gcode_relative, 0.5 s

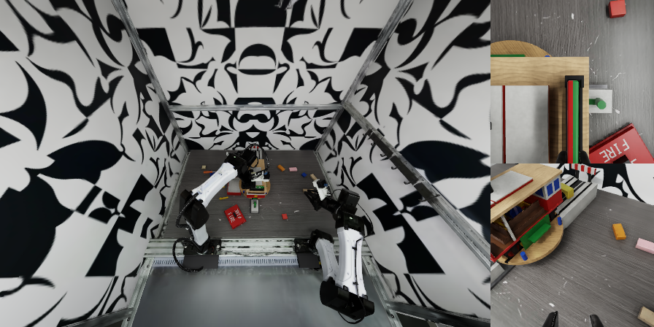R 214 -260 241, 75 48 -46, 53 -85 0, 20. L 262 24 225, -1 -42 -91, -100 3 0, 5. Camera -116 79 904, 62 -1 -78, -1 -100 1

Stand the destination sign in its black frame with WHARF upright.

T1 G91 G1 X0.0 Y0.0 Z0.0 A0.0 B0.0 C0.0 S20.3
T2 G91 G1 X-2.2 Y2.1 Z-11.3 A0.0 B-0.1 C-0.1 S0.0
